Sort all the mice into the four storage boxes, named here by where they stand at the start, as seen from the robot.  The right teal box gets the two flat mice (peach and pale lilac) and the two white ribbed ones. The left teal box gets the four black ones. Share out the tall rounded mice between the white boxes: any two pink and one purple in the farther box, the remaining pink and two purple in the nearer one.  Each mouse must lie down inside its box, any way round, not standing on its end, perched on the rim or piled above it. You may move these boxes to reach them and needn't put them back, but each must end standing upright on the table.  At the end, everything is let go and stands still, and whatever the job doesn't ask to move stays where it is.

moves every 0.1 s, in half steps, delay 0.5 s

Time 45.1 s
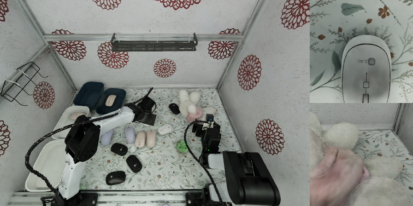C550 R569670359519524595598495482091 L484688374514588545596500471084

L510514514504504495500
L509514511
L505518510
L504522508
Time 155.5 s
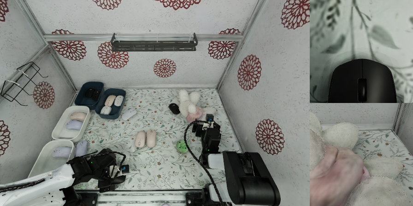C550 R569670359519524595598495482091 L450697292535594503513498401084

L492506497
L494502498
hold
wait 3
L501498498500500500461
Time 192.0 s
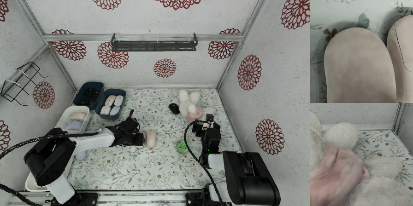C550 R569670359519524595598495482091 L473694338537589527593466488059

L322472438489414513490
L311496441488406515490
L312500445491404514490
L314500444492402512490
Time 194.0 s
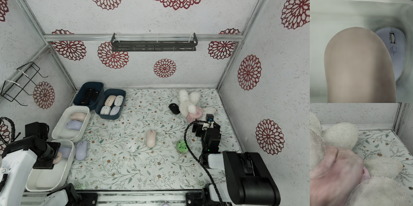C550 R569670359519524595598495482091 L376672306466593515499484599059

L494492494
L494492492
L496492492
L496492492
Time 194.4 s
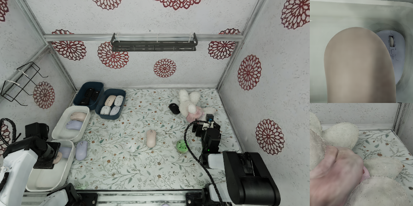C550 R569670359519524595598495482091 L375672307465592516499482598059

L496492492
L494492492
L494492492
L496494492
L496494494
L496492494
L496492494
L496492494
L496492494
L496494494
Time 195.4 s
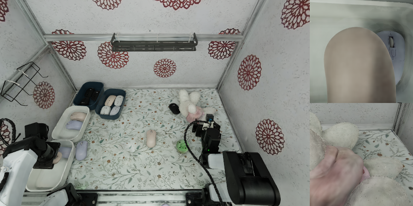C550 R569670359519524595598495482091 L375672307465592516500483598059

L498494495
L498494495
L499496496
L499496496
L499496496
L498520495
L496544494499498504490
L493568495
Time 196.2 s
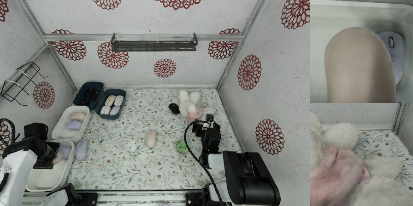C550 R569670359519524595598495482091 L375671307465592517500482598059

L489574501502496507490
L486548510506496506490
L485540514506498506490
L483534518507498505490
L487538512505498504490
L490536509
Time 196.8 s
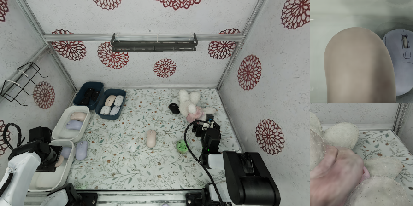C550 R569670359519524595598495482091 L375681305465593513500486599059

L490528509
L490522509
L491520507
L492520506
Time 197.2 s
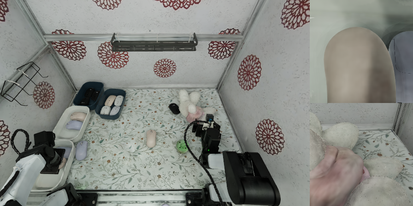C550 R569670359519524595598495482091 L374688305463592514499484599059

L492522504
L495522502
L497516503
L497508503
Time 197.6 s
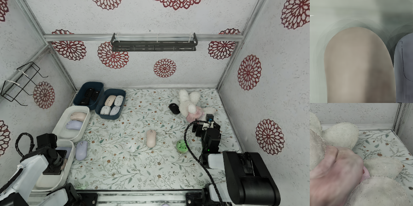C550 R569670359519524595598495482091 L373691306463592515498483599059

L497504503
L497504501
L498504499
L498504499
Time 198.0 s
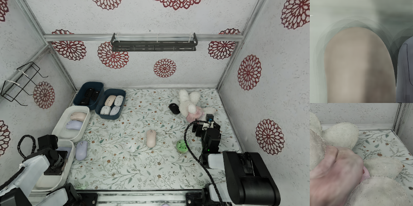C550 R569670359519524595598495482091 L373694306462591515498483599059

L501504498
L501504498
L501506498
L501504498
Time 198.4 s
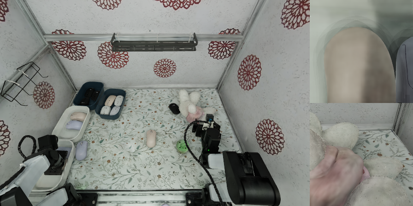C550 R569670359519524595598495482091 L372694306462591516499482598059

L500504500
L501506498
L501504498
L501506498
L501504498
L501506498
L501506498
L501506498
L501504498
L501504498
L501504498
L500504500
L500504500
L501504498
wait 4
L500500500500500500514
L498500499500500500509
L500500500500500500506
hold
hold
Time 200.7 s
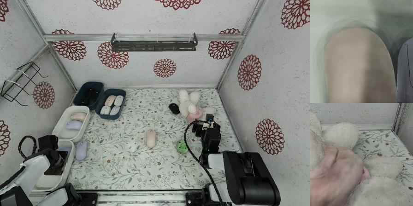C550 R569670359519524595598495482091 L373695306462591516499483598059

hold
hold
L504472499
L507444498
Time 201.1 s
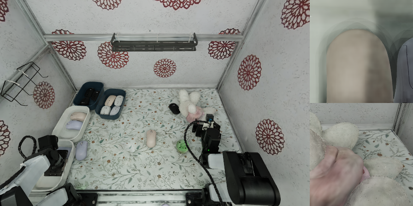C550 R569670359519524595598495482091 L372695306462591516499482598067

L513394500
L518360502
L547356499496508499516
L575372490489514494516
L618420490482530490509
L642456494479540488500
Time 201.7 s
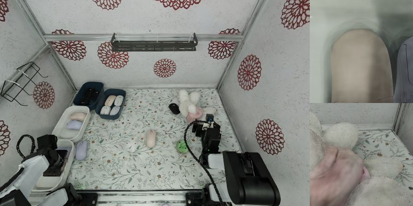C550 R569670359519524595598495482091 L372688307462591517499482598067

L655488499478546490500
L652496506479548493500
L648496518485546495500
L648490526490548492500
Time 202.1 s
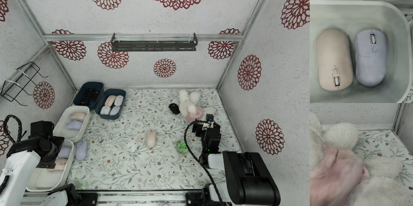C550 R569670359519524595598495482091 L382665313463589525512478597082

L652490532490548492500
L656492533488552492500
L661492537488554492500
L663494537488558492500
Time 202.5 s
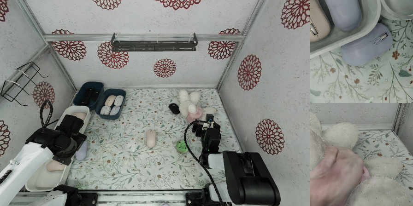C550 R569670359519524595598495482091 L409664316475593527545487588082

L665492536487562494500
L666492534487566495500
L667494532486568497500
L663496531485570499500
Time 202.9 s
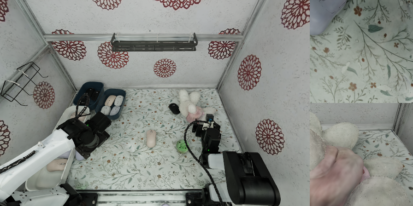C550 R569670359519524595598495482091 L433664322483595527569492571082

L656504527484570503500
L649512522483570505500
L620532514483560507500
L594548509485552507500
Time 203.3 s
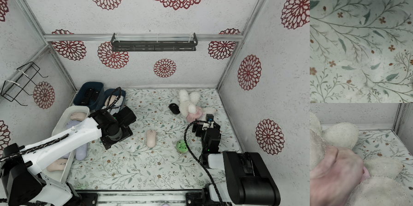C550 R569670359519524595598495482091 L459664330494596527589493546082

L551558499485534507500
L529556495487522506500
L515536493491512501500
L511520491494508500500
